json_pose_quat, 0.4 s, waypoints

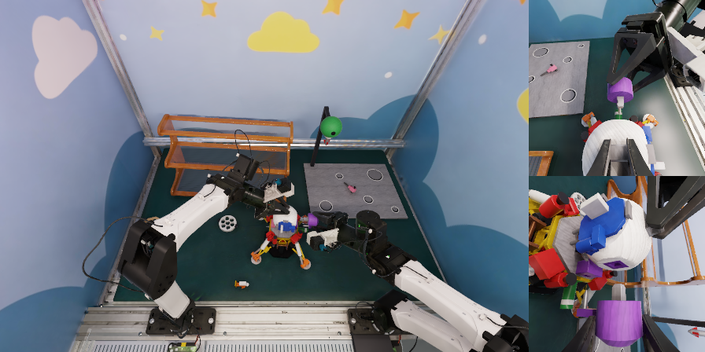R 252 -107 192, 65 67 -37, 50 -1 86, 40. L 267 -7 232, -7 -86 -50, -100 8 0, 16. Camera -138 74 882, 64 -2 -77, 0 -100 2
{"right": {"position": [0.252, -0.107, 0.192], "rotation": [0.110, 0.449, 0.695, 0.550], "gripper": 0.040}, "left": {"position": [0.267, -0.007, 0.232], "rotation": [0.366, 0.589, -0.636, 0.339], "gripper": 0.016}}

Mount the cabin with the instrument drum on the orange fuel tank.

{"right": {"position": [0.256, -0.100, 0.191], "rotation": [0.109, 0.451, 0.685, 0.561], "gripper": 0.026}, "left": {"gripper": 0.012}}
